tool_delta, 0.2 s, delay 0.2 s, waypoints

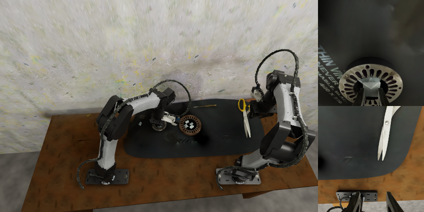R 438 752 430, -1 100 0, 100 1 0, 37. L -16 896 476, 0 100 1, -24 1 -97, 20. Camera 929, -1 84 55, 100 2 0

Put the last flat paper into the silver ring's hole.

R500500500499499501501 L500500500499500500506
